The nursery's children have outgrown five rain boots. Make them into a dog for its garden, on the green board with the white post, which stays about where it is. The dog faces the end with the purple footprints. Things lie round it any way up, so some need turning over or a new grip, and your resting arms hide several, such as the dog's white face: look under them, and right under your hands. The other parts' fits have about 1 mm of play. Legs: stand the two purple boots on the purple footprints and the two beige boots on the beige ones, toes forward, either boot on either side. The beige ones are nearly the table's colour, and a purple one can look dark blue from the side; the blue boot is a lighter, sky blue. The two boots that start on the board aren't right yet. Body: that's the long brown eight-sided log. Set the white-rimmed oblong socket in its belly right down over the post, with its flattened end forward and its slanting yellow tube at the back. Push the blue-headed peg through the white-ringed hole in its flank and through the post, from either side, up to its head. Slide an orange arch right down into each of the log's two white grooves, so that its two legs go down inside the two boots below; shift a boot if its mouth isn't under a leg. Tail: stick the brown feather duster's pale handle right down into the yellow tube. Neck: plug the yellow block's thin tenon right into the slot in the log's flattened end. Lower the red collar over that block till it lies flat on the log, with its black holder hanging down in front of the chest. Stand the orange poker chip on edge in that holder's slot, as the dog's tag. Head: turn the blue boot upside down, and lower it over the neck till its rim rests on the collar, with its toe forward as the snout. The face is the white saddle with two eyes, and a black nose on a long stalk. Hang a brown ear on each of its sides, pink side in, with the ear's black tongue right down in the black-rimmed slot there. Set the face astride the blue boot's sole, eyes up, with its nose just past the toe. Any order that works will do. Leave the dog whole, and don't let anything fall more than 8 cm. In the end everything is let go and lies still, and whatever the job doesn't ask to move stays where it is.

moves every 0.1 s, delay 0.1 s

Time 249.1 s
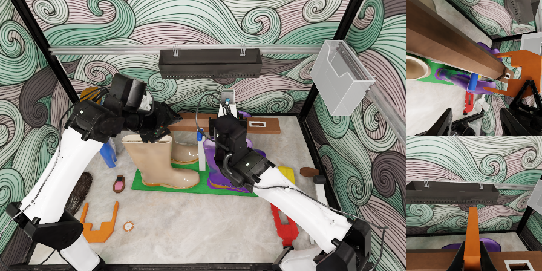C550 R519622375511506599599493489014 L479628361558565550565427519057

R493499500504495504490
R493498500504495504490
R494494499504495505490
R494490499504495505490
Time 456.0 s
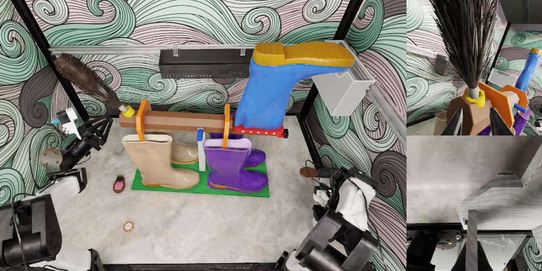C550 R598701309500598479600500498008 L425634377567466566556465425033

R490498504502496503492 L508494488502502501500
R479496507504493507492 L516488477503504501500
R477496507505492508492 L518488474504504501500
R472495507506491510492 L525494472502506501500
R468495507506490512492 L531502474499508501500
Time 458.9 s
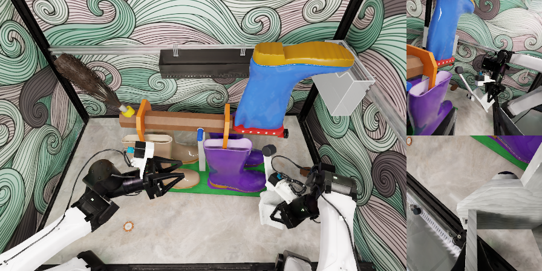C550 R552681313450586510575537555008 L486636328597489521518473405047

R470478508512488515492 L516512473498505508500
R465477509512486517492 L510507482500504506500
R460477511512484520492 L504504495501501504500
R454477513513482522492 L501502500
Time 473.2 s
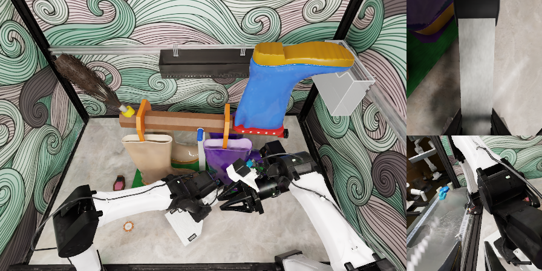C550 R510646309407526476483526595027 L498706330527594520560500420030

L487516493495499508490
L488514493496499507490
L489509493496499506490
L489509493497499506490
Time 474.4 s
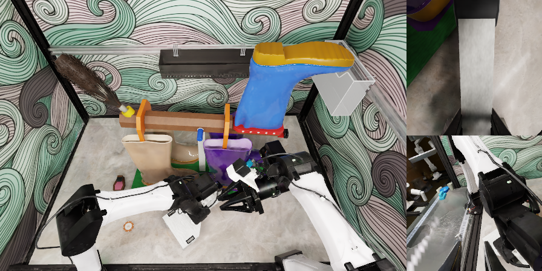C550 R510646309407526476483526595027 L496709328522596518562500421030

L498503498
L498503498
L498503499
L498503499
L498503499
L498503499
L498503499
L498503499
L498501498
L497499498
L496498498
L496496498
L496495497
L495493497
L498493499
L498494499
L498496499
L498497499
L498499499
L498501499
L498501499
L499502499
L499502499
L498502499
L498502499
L498502499
L499502499
L499502499
L498502499
L498502499
L498502499
L498502499
L498502499
L499502499
L499502499
L497504498497501503490
L496507498495501506490
L496509497492501509490
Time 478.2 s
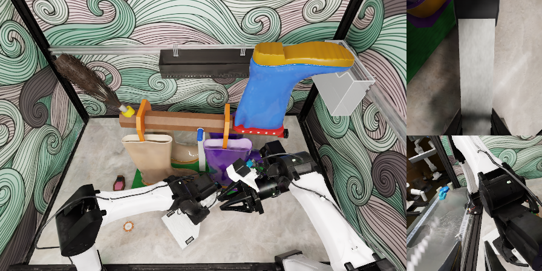C550 R510646309407526476483526595027 L496709328521596517562500421030

L494511496490501511490
L492512494489501512490
L490512493489501513490
L488513491488501514490
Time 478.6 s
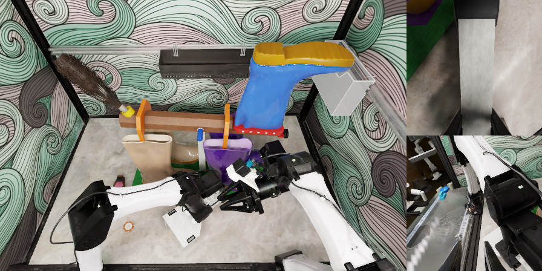C550 R510646309407526476483526595027 L496711329514598511562500422030

L487514490487501514490
L485512489489501512490
L485510489490501510490
L484509488492501508490
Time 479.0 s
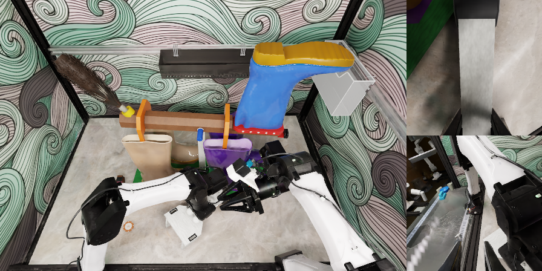C550 R510646309407526476483526595027 L497712329507600506561500421030

L484509489492500507490
L485509490493499507490
L486508491493499506490
L487508491494498506490
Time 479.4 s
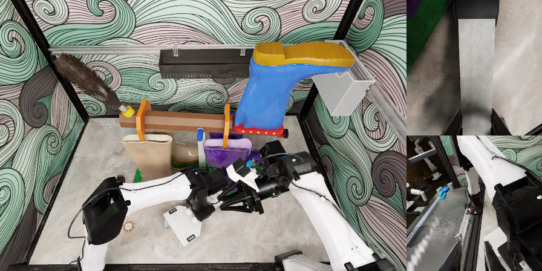C550 R510646309407526476483526595027 L496713328506600504560500420030

L488508492494498505490
L488507492494498505490
L489507492494498505490
L489507492494498505490
L489507493494498505490
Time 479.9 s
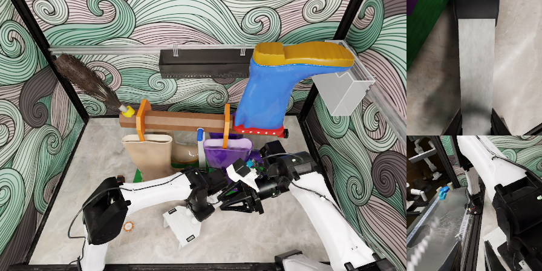C550 R510646309407526476483526595027 L496713328505600504560500420030

L489507493495498505490
L490507493495498504490
L490507493495498504490
L490507493495498504490
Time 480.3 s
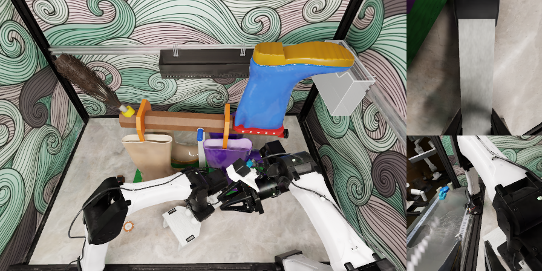C550 R510646309407526476483526595027 L496713328504600503560500420030

L490506493495498504490
L490506494495498504490
L491506494495498504490
L492506494495498504490
L492506495496498503490
L492506495496498503490
L492506495496498503490
L492506495496498503490
L492506495496498503490
L492506495496498503490
L492506495496498503490
L492506495496498503490
L492506495496498503490
L493503495498498500490
L494501496501498497490
L495498497503498494490
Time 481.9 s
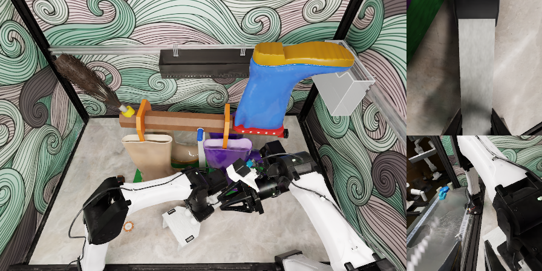C550 R510646309407526476483526595027 L495713328504600503560500420030

L498495498505498492490
L499496499506498492490
L501494500507498492490
L503493502507498491490
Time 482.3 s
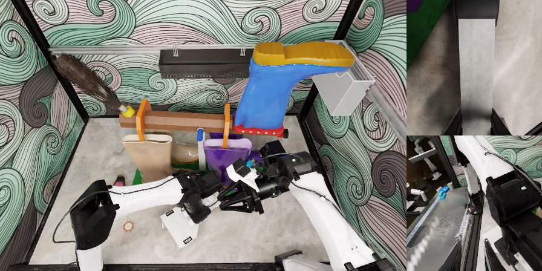C550 R510646309407526476483526595027 L494711327512599508560500420030

L504492503508498490490
L505494504507498492490
L506496505506498493490
L507497505504498495490
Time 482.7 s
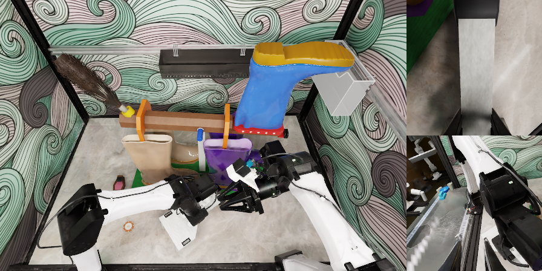C550 R510646309407526476483526595027 L493710326517598513560500420030

L507498505504498496490
L507498506504498496490
L507498506504498496490
L507498506504498496490
L507498506503498496490
L508498506503498496490
L507498506503498496490
L507498506503498496490
L507498506503498496490
L508498506504498496490
L508498506504498496490
L507498506503498496490
L507498506503498496520
L507498506503498496520
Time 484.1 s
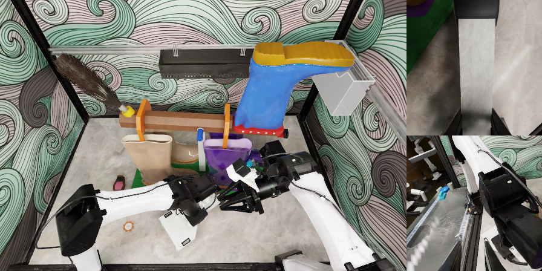C550 R510646309407526476483526595027 L493710326518597514560500420030

L508498506504498496517
L513489508505499493500
L516484510506499492500
L515485509505500492500
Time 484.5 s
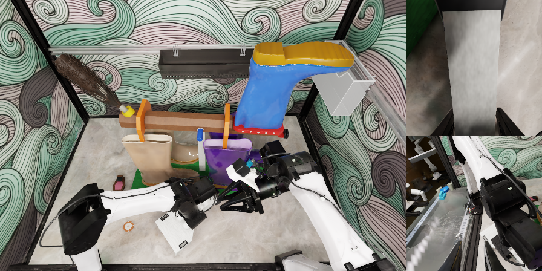C550 R510646309407526476483526595027 L491714325514598512561501421048

L514485508505500493500
L513485508505501493500
L511486506504501494500
L508487505503500495500
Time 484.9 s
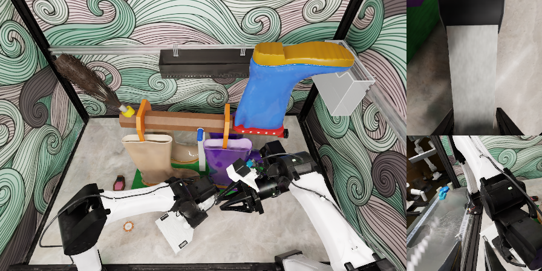C550 R510646309407526476483526595027 L493713326517598514561500421048

L506490503502501497500
L504494502
L501498501
hold
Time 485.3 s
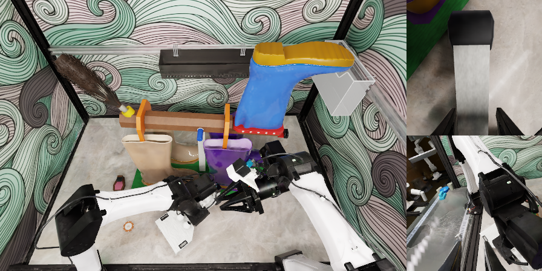C550 R510646309407526476483526595027 L495710327521596516561500421048

L499502499
L499502499
L499502499
L499502499
L499502499
L499502500
L499501500
L499501499
L496487497
L492473495
L493473496
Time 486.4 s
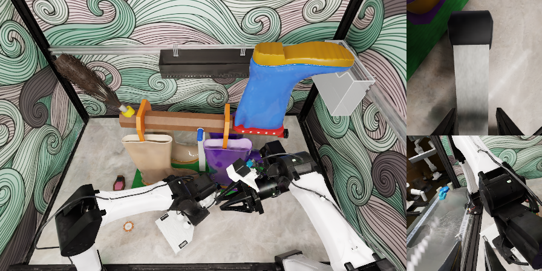C550 R510646309407526476483526595027 L494709327520597516561500421048

L491465494
L488463492
L489474492
L491484493
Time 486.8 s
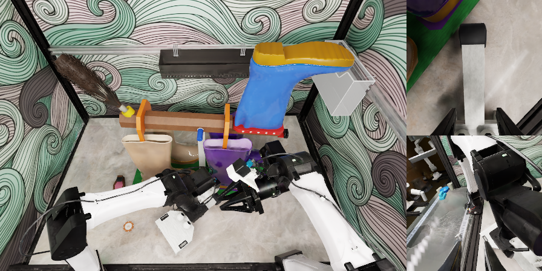C550 R510646309407526476483526595027 L493698326522596517561500421048

R505503506497506498500 L493496494
R510507512494511497500 L495501496
R516511518491517495500 L497500498
R519514522489519494500 L498500499
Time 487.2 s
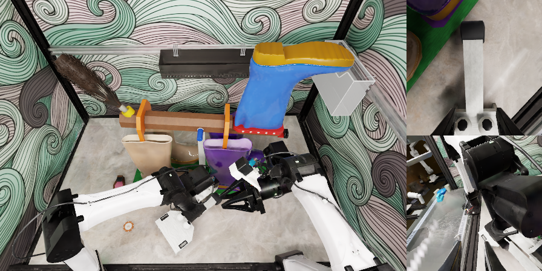C550 R512647311405526482490530595027 L492696325521597516560500420048

R521516524487521493505
R522518524486521492505
R522518523486521492500
R523518523487521492500
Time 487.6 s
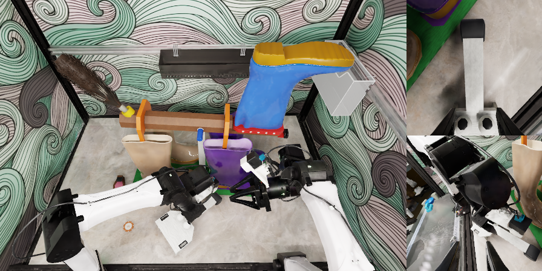C550 R519651318405530500513541590031 L492696325520597516560500420048

R524519523487522492500
R525519524487523492500
R525520524487523492505
R526519524487523492505
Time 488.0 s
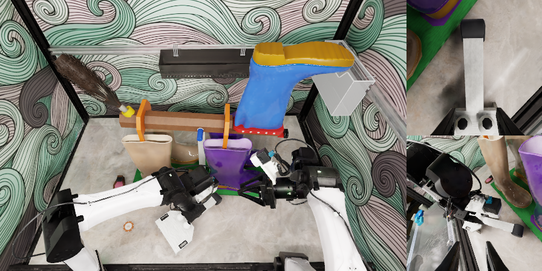C550 R526656324409537517535552578032 L492696325520597516561500421048

R528520525487523492500
R529520525487524492500
R530520525487524493500
R531519524487524493500
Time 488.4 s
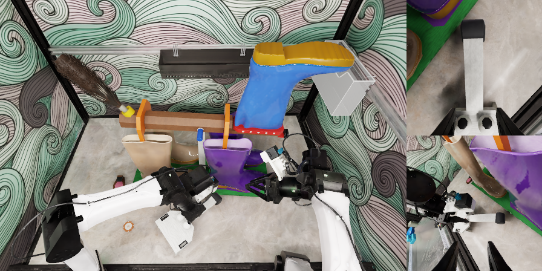C550 R534661331417546531555559559036 L492695325521597516561500421048

R532519524488524492505
R533520524488525492505
R535521524488525492505
R536520524488526492500
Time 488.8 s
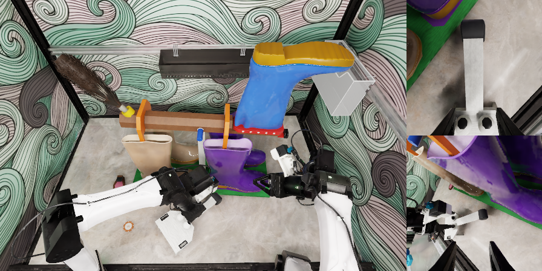C550 R543666336428556542570562536040 L492695325521597516561500421048

R537519525489526492500
R538521525488526493500
R539522525488527493500
R540521524489527492500
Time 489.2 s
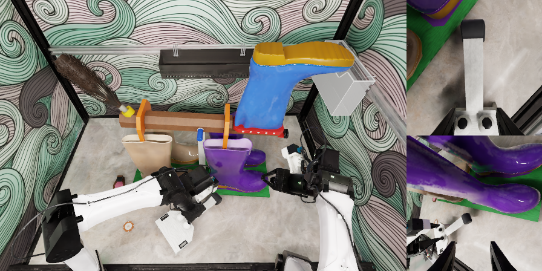C550 R552672342443565550579561510042 L492695325521597516561500421048

R540520524489527492505
R541519525490527492505
R541520527490528492505
R542518528491528491500
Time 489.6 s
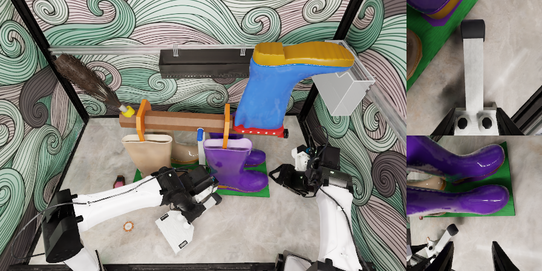C550 R561678347459575552581556482047 L492695325521597516561500421048

R542516529491528491500
R542514530492528490500
R542511531493528489500
R541508531494528489500
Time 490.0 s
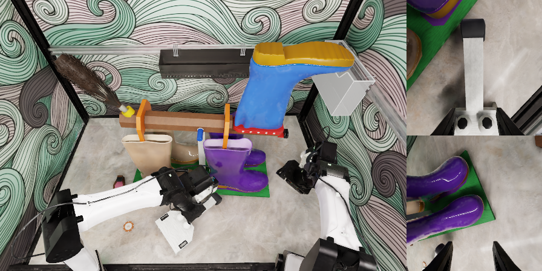C550 R571686352476585547575547454048 L491695325520597516561500421048

R539508531495527489505
R539509530495528489505
R539510529494528489505
R538511529494528489500
